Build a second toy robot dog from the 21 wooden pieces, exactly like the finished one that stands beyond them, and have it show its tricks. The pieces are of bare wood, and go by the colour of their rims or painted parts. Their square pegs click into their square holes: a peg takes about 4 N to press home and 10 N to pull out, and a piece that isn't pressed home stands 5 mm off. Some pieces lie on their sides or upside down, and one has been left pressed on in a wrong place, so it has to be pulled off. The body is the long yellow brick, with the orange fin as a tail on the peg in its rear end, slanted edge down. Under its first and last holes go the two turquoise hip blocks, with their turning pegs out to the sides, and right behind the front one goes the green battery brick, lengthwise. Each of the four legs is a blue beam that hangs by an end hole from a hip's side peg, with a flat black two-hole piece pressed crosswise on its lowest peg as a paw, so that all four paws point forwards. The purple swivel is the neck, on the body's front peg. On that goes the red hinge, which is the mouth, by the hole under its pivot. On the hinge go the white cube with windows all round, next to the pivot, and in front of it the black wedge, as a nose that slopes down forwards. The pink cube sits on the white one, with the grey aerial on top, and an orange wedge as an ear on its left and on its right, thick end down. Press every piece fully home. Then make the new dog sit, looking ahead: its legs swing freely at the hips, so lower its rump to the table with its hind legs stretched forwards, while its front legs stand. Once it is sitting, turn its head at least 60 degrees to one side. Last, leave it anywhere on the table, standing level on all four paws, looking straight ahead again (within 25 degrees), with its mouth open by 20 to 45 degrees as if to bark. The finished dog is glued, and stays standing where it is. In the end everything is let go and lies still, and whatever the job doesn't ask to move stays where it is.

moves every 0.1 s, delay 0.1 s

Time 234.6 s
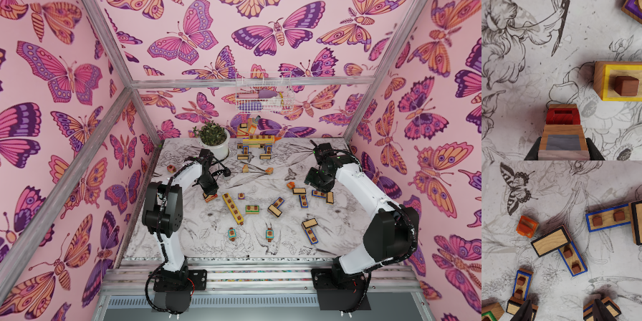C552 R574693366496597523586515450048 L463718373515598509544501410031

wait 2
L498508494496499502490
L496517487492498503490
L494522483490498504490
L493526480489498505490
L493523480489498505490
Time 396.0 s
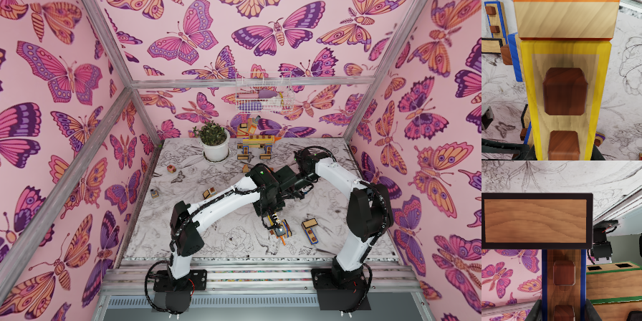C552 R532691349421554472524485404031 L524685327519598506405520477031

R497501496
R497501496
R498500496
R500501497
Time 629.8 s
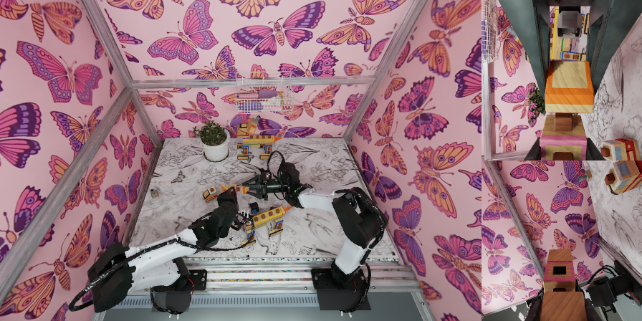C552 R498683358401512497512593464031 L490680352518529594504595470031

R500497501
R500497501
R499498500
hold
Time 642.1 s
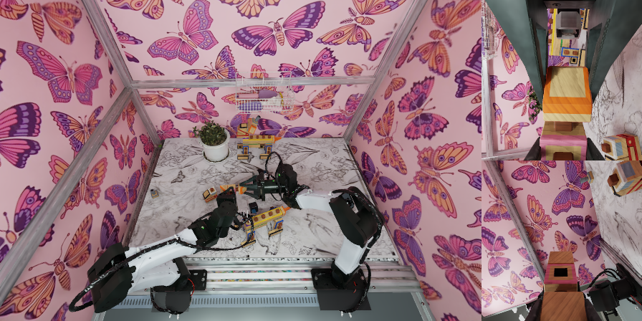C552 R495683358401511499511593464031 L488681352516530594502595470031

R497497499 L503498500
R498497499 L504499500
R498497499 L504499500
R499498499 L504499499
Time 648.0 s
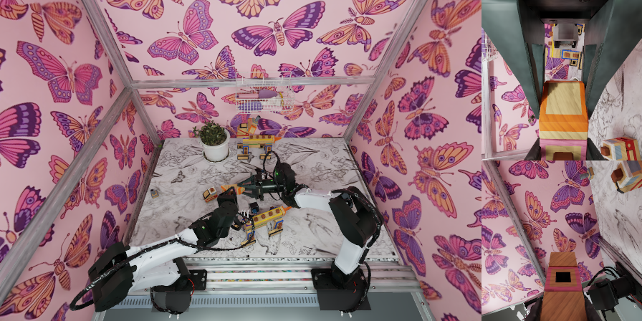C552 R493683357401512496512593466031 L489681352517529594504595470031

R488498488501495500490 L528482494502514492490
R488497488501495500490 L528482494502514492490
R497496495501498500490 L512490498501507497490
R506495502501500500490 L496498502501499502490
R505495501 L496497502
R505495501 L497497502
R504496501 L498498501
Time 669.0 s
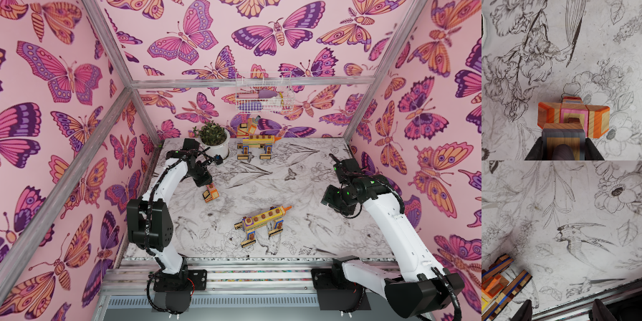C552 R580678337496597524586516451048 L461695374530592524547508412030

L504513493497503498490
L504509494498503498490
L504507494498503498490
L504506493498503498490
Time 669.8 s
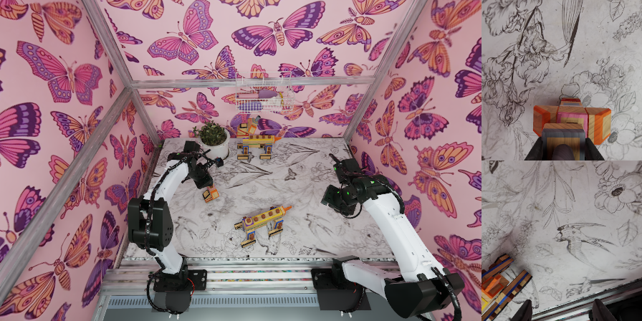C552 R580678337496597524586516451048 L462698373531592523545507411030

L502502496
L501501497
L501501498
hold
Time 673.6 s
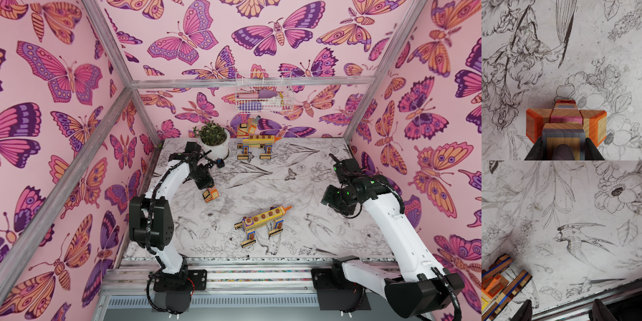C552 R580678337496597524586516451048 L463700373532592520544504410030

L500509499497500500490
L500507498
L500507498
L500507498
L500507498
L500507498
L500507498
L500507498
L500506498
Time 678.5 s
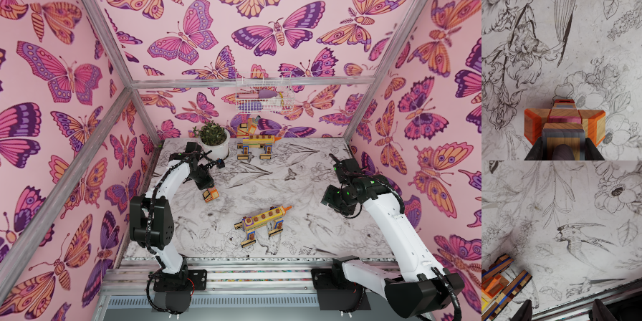C552 R580678337496597524586516451048 L463700373532593519544503410030

L500507498
L499506497
L499506497
L499506497
L499506497
L499506497
L499506497
L499506497
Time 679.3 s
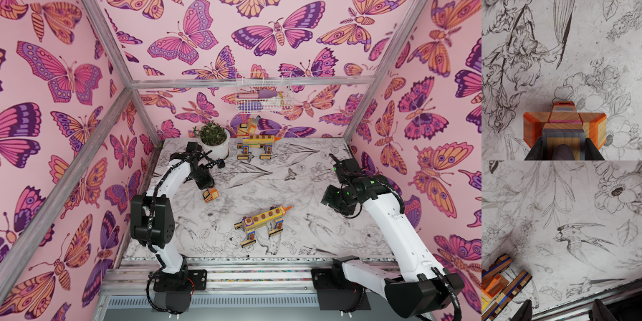C552 R580678337496597524585516451048 L463700373533593519544503410030

L499506497
L498506497
L498499497500499501490
L499493497501499500490
L499494497
L498494497
L499494497
L499494497
L499494496
L499494497
L499494497
L499494498
L499494498
L499494499
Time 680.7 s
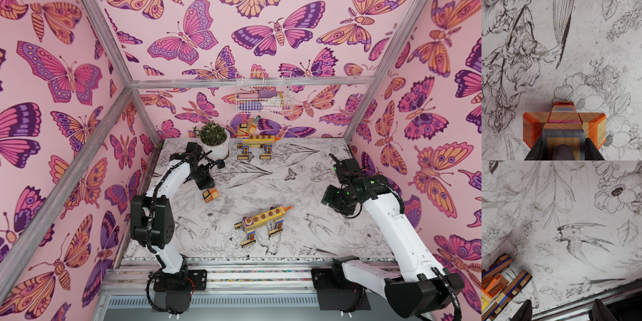C552 R580678337496597524585516451048 L463700372533592519543503410030

L499494500
L500494502
L500494503
L500495504503499500490
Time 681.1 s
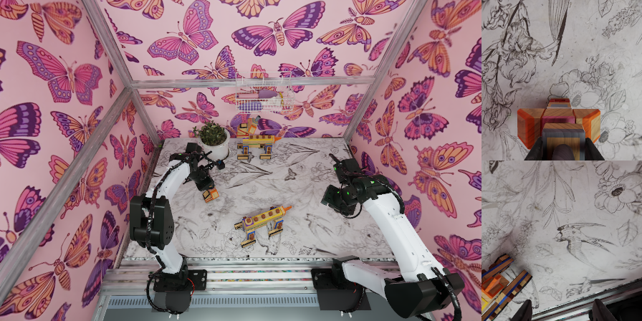C552 R580678337496597524585516451048 L463700371533593518544502410030

L500495504503499500490
L500496504
L500498504
L500500504
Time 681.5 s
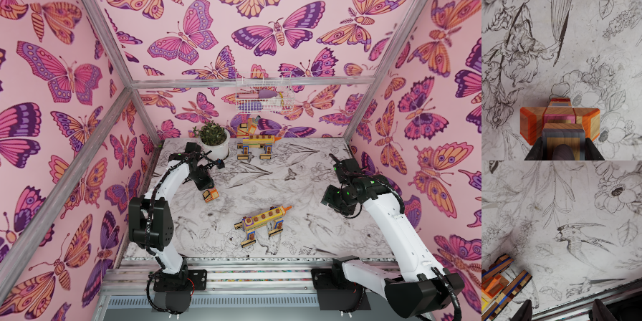C552 R580678337496597524585516451048 L463699371533593519544503410030

L500500503
L500500502
hold
hold
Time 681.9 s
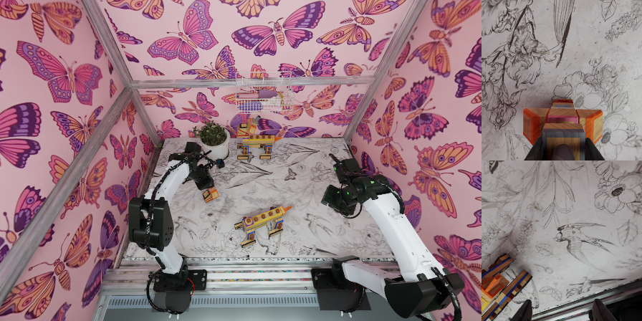C552 R580678337496597524585516451048 L463699372533592520544504411030

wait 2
L498501500
L496501499499500501490
L496501499
L497501499
L498501499
L498501499
L498501498
L498500499
L498500499
hold
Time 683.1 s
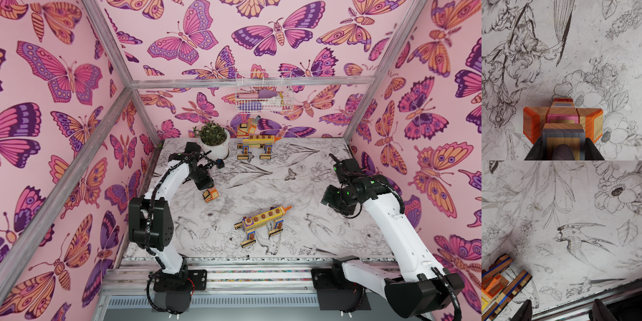C552 R580678337496597524585516451048 L462699372532593520545504411030

hold
hold
hold
hold
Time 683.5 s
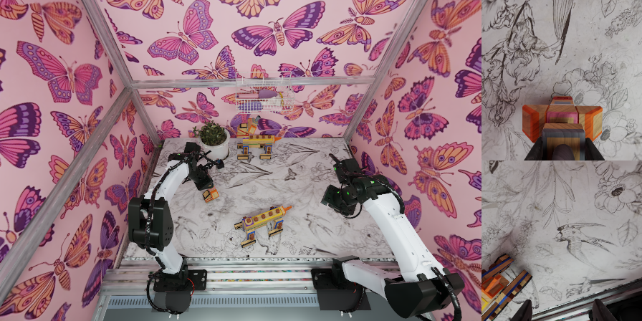C552 R580678337496597524585516451048 L462699371532593519544503410030

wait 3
L500503500
L500506500
L500508500498500500490
L500510500
L501513500497500501490
L501513500497500501490
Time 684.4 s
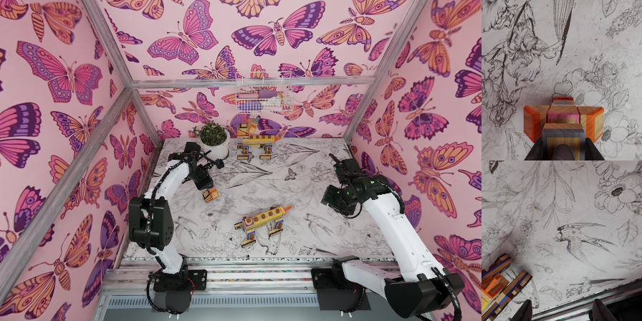C552 R580678337496597524585516451048 L462699372532593519544503410030

L501511500
L501508500
L501508500
L501508499
L501508499
L501508499
L501508499
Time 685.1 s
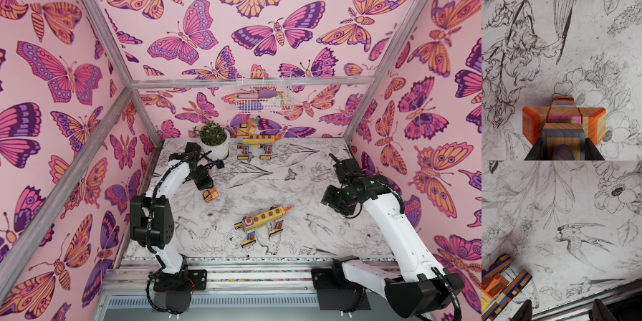C552 R580678337496597524585516451048 L462700372531593519544503410030

L501508498
L500508498
L500507498
L499507498
L499507498
L499507498
L499503498499500500490
L499498498500499500490
L500498498
L500498498
L501498498
L501497498500500499490
L501497498
L501498498
L501498498
L501498498
L501498498
L502497498
L501498498
L501498498
L501498498
L501496500
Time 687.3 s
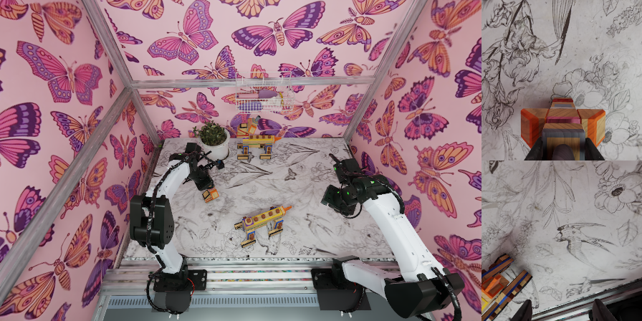C552 R580678337496597524585516451048 L462701372532593518544502410030

L500494501
L500495501
L500495501
L497509494497500501490
L494523487492500503490
L492529482489500505490
L491533479487500506490
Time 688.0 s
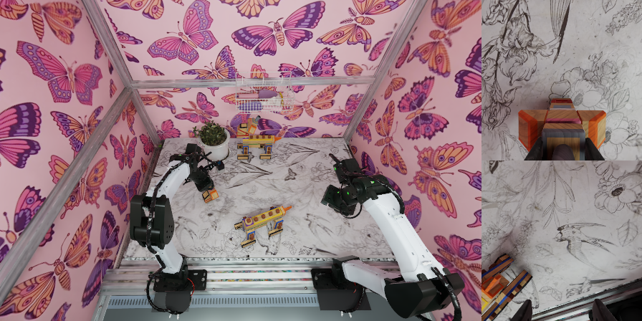C552 R580678337496597524585516451048 L462702371532593517544501410030

L491530480487500506490
L491529480487500506490
L492527480487500505490
L492527480487500505490
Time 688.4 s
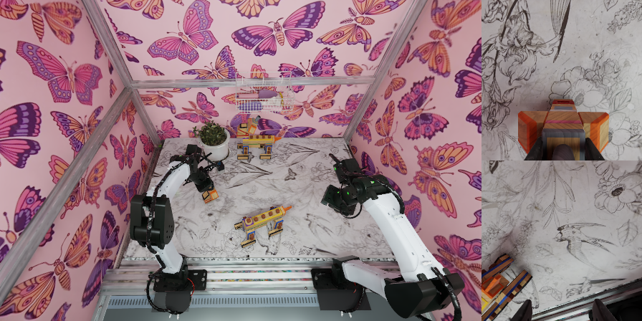C552 R580678337496597524585516451048 L462703371532593517544502410030

L497513492495500502490
L502499504503500498490
L502499504503500498490
L502500503
L502500502502500499520
L502500502502500499520
L502500503502500499517
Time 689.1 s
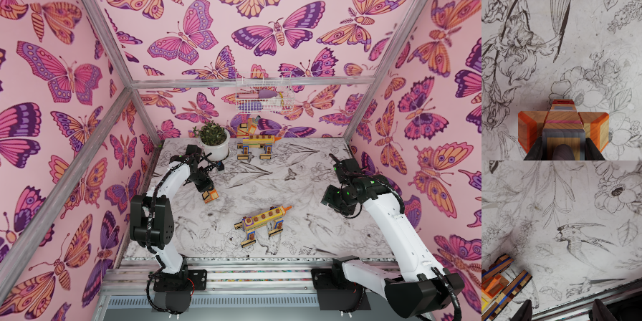C552 R580678337496597524585516451048 L462704371532593517544502410040

L502497506503500499500
L502496506503500498500
L502496506503500499500
L502496504
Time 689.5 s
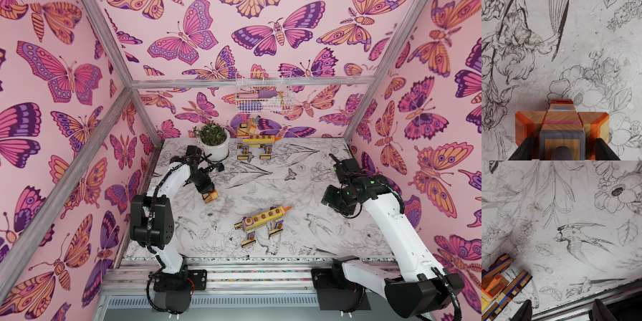C552 R580678337496597524585516451048 L462704371532593517544502410049

L502497503
L501497502
L501497501
L501498501
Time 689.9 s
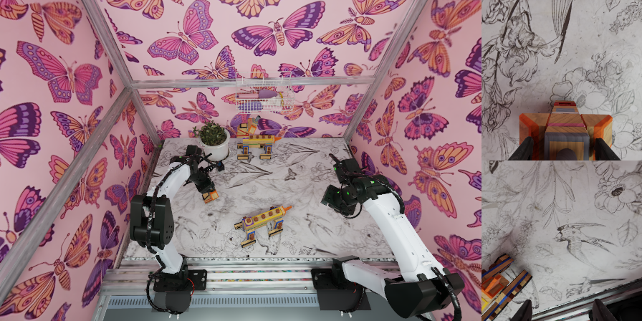C552 R580678337496597524585516451048 L462704372532593519544503410049

L501498500
L500498501
L500498501
L500498501
L500498500
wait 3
R495498503501500499505 L498493495498501500500
R489496506503500499505 L497487490496501500500
R478492511505498498500 L492475489496500501500
R470488517508496497500 L486466489497498503500
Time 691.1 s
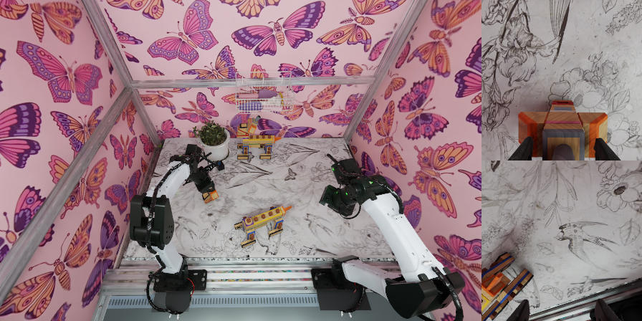C552 R579678337496597524586516451053 L462703371532593518544502410049

R455484524512493497500 L477465489500491511500
R445482528514491497500 L471468487503485518500
R434482531516488497500 L472487485503483521500
R429484533517487497500 L474503486503483521500
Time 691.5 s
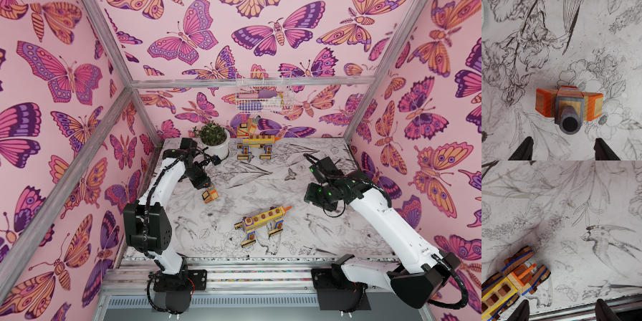C552 R561674341494595531593517466053 L457691370524594523551508414049

R426487533517486497500 L481517487500487517500
R425489533518485498500 L484523489499490513500
R424492533518485498500 L488518494499493509500
R423494532518484498500 L491511496500495507500
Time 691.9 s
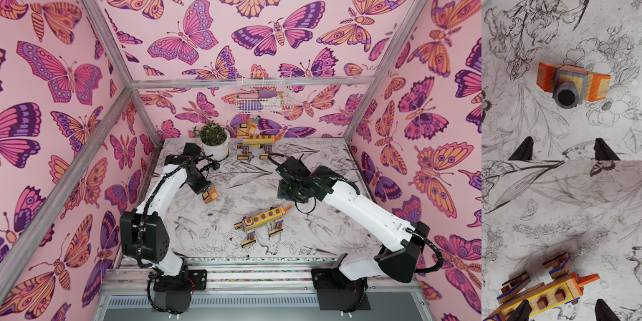C552 R536672348490591541598517487053 L454694365509597524558514420049

R421498532518483498500 L487505493501494505500
R421501531518482498500 L483504487501492504500
R421505530518481497500 L472504476500488504500
R420506529518481497500 L464503470499485504500
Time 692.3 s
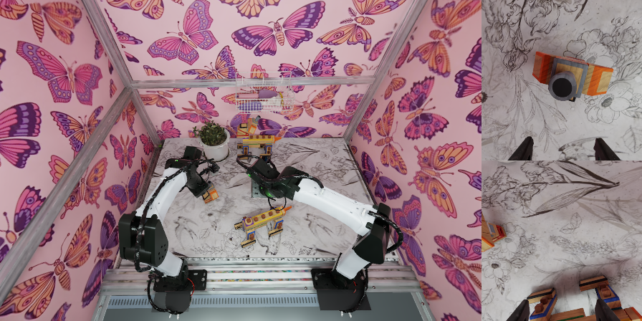C552 R511675354483586549599515508053 L452695362506597524561516423049

R420509528518481498500 L453504461499480504500
R421512527518481498500 L448505454498478504500
R423516526517482498500 L446506448497477504500
R423519525517482498500 L446506448496478503500
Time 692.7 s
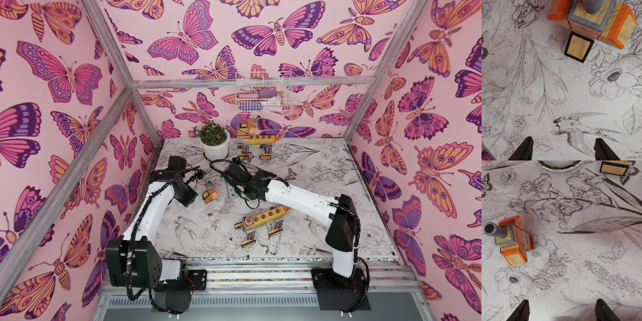C552 R487681361476580555595509529053 L438695351501596527575517436049

R431519522515484498500 L453507454496480503500
R439519519513487499500 L461508459496484503500
R456516514510491500500 L472508468495489502500
R469514511508494501500 L478508474495492502500
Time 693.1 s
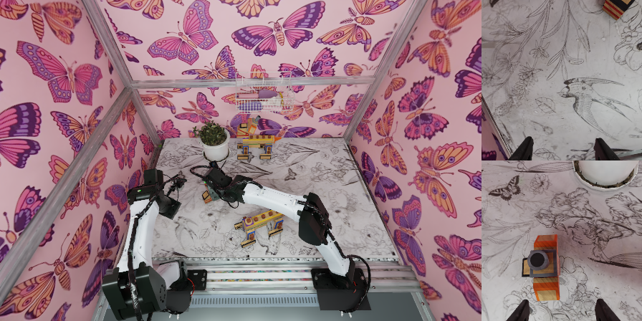C552 R467690366469575558590503544053 L423694339494596527588518457049

R483512506506497500500 L485508482496496502500
R489510504505499500500 L490509485496498502500
R492507503504499500500 L494508489496499501500
R493507502503500500500 L496507492496500501500
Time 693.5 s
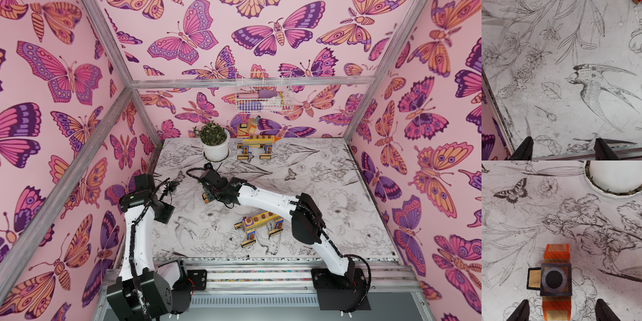C552 R463693367467573559589502547053 L418694335491596527591518463049

R495509501 L498507493496501501500
R495509501 L499507494496501501500
R495509501 L499507494496501501500
R495510501 L498507494496501501500
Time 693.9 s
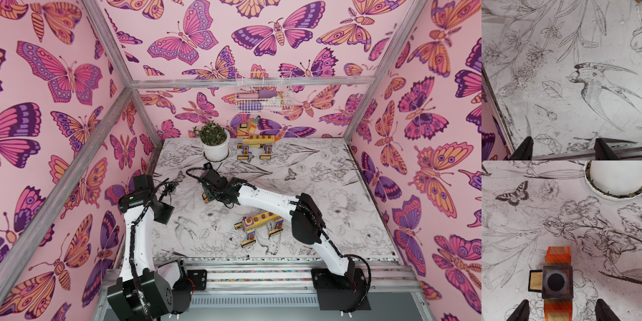C552 R462692367466572560588502547053 L418694334491596526591519463049

R496509500 L498507494496501501500
R497507500 L498505496497501501500
R499503500 L498503497
L498502499
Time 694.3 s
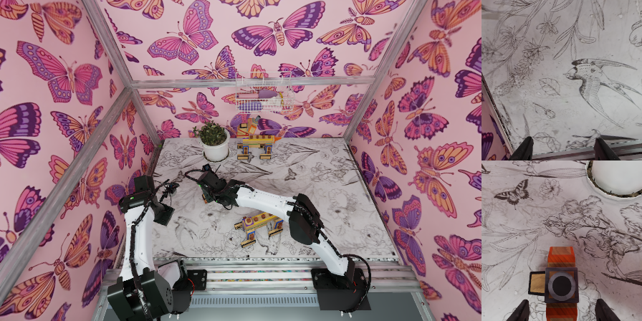C552 R461695367467572561588501547053 L418696333492597524591518462049

L498501499
hold
hold
hold
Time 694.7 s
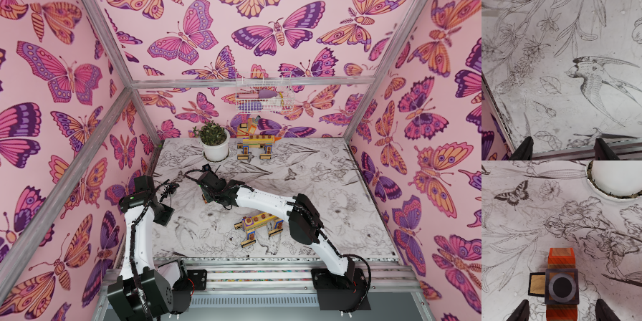C552 R461695367467572562588501547053 L418696333491597523591518461049

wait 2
R497505502500499501500
R494511504501499502500
R492520507
R491528509
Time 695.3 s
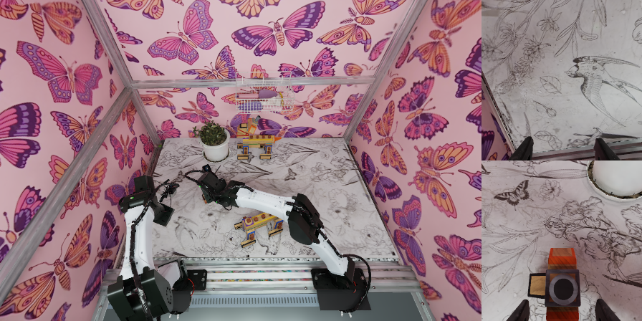C552 R461696367467571562588501547053 L418696333491597523591518461049

R492528510500500500500
R494523510
R496513509
R497504508500500502500
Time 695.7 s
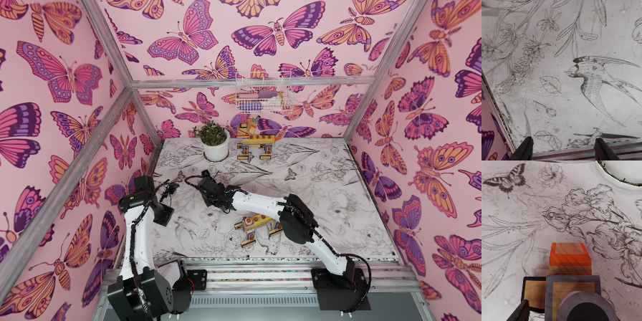C552 R459707369468572561588499548053 L418696333491597523591518461049

R497497507
R498497505
R497497504
R497497504
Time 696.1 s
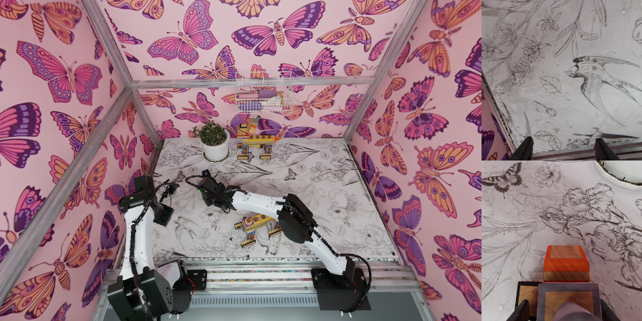C552 R459708370468572562588499547053 L418696333491597523591518461049

R497497504
R497497504
R497496503
R496495502
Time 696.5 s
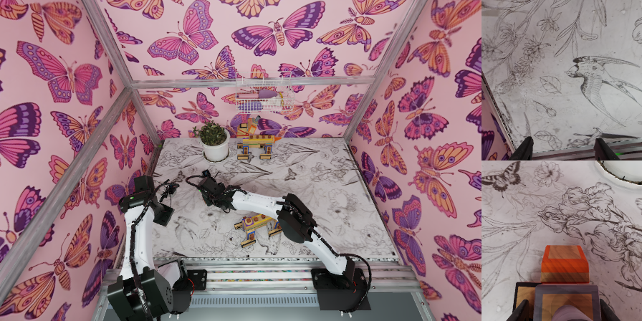C552 R459708370468572561588499547053 L418696333491597523591518461049

R497495501
R497496501
R499498500
hold
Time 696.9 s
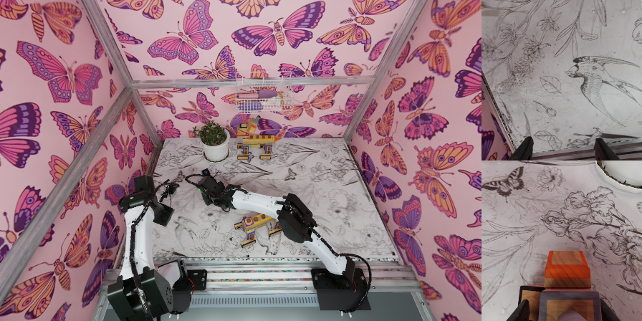C552 R458707371467572561588501547053 L418696333491597523591518461049

hold
hold
R501501500500500499460
R501501500500500499460
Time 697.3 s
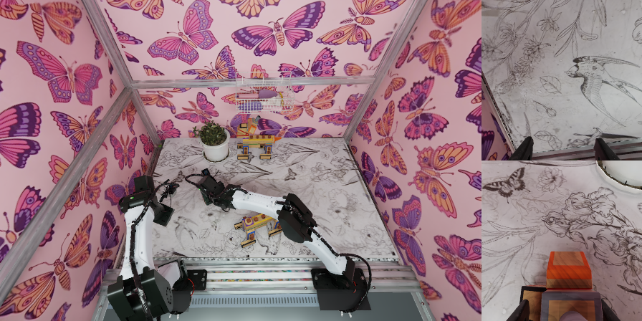C552 R458707371466572561588501548044 L418696333491597523591518461049

R500501499500500500465
R501501500500500500470
R501501500500501500470
R501501500500501500470
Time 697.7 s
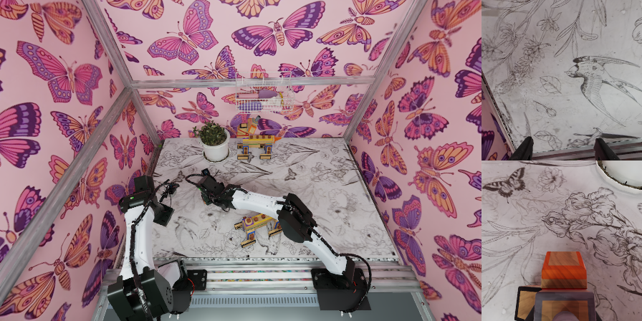C552 R458707371466572561588501548031 L418696333491597523591518461049

R503493498499501498490
R506486498498501497490
R509468494499502499490
R510451490501504502490
R516431481502505506490
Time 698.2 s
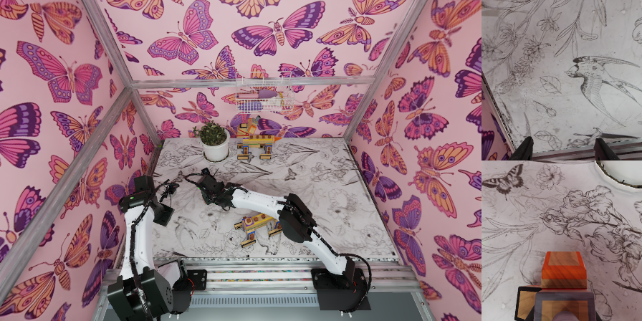C552 R459706370469574560588498548031 L418696333491597523591518461049

R519405473504506511490
R526388464506507514490
R532388458506508514490
R543406455505509511490
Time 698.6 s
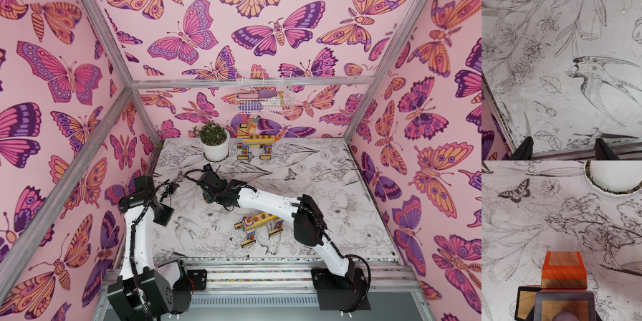C552 R464686362466572561589504545031 L418696333491597523591518461049

R551427454502510507490
R562448452500510503490
R568456451500511501490
R574469450500511499490
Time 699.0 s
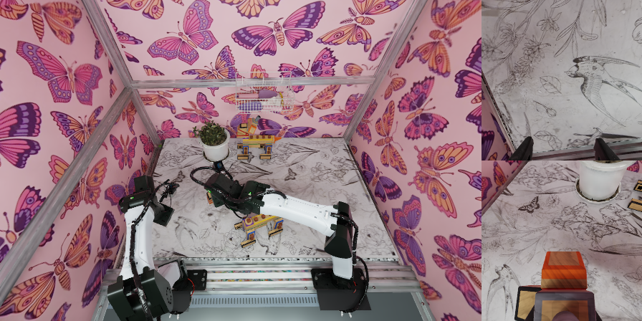C552 R474666349464568564590510541031 L418696333491597523591518461049

R577477451501511497490
R569492459501509496490
R559503468501507494490
R538510482502506496490
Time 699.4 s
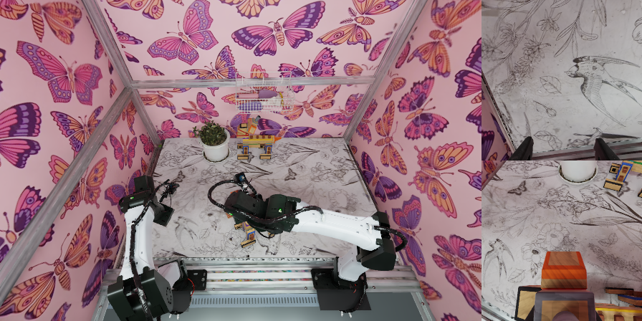C552 R495660331470571564593507537031 L418696333491597523591518461049

R523512492503504499490
R514508498503504500490
R511501500503503502490
R508490501504503504490
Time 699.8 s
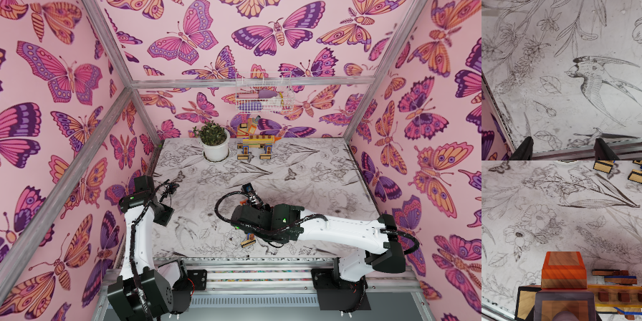C552 R502668327476574563594500535031 L418696333491597523591518461049

R507488502504503505490
R508487501504503505490
R508487501504503505490
R507487501504503504490
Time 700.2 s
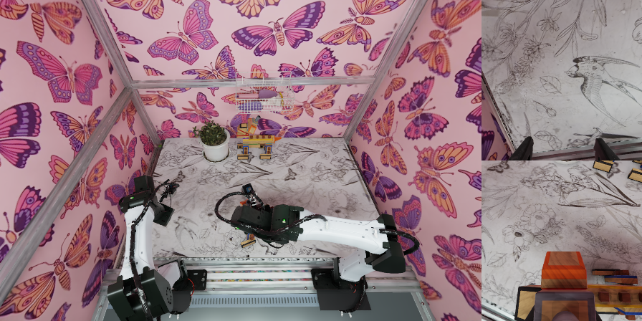C552 R502669327476574563594501535031 L418696333491597523591518461049

R507486501504503504490
R506488501504502504490
R505492501503501502490
R503497501
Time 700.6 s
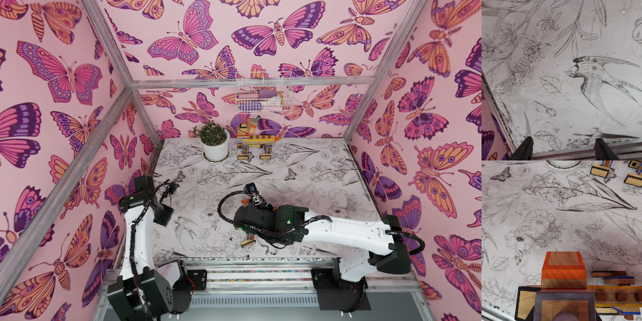C552 R503666327474571565594503533031 L418696333491597523591518461049

hold
R499503500
R499503500
R499503500
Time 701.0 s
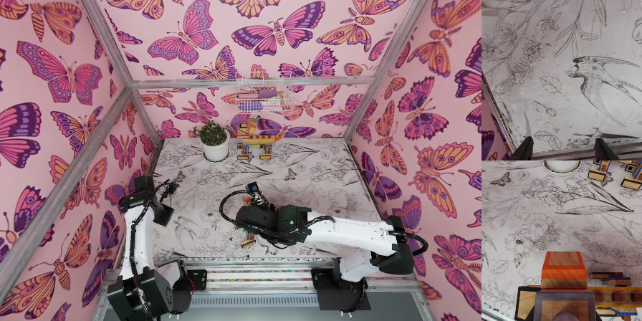C552 R504665327474570567594503533031 L418696333491597523591518461049

R499503500
R499502500
R499503500
R499503500
R499502500
R499502500
R497505498
R496507496
R496507495
R496506496
R498503498
hold
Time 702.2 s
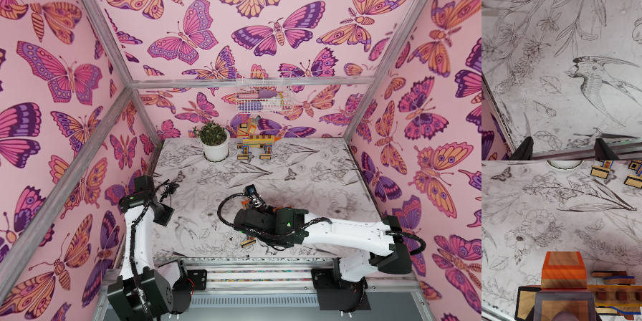C552 R503667326474571566594502534031 L418696333491597523591518461049

hold
hold
hold
R500500502500502501490
R501500504
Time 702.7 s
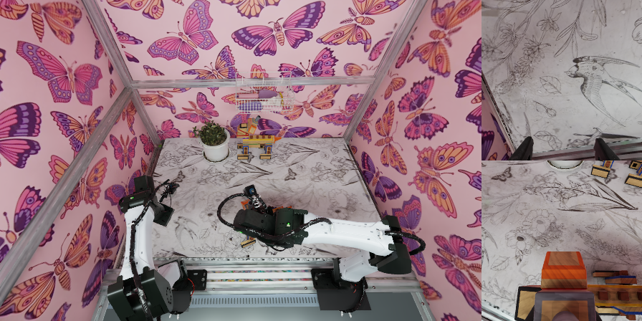C552 R503667326474571566594503534031 L418696333491597523591518461049

R501500504
R501500503
R502500503
R502500503
